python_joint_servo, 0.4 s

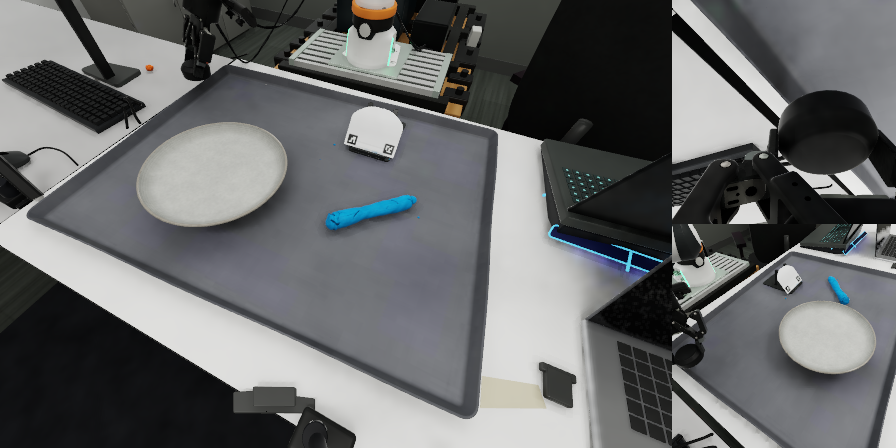R joints 109 -12 -150 -155 -10 197 -3, 425 -308 76, 47 -23 -86, 50 86 5, 67. Camera 900 302 416, -51 -23 -83, -43 90 2
arm.servo_j([1.898, -0.209, -2.616, -2.710, -0.174, 3.435, -0.056])
arm.gripper.move(0.067)

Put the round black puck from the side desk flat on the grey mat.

arm.servo_j([2.063, -0.123, -2.596, -2.825, 0.069, 3.463, -0.143])
arm.gripper.move(0.045)
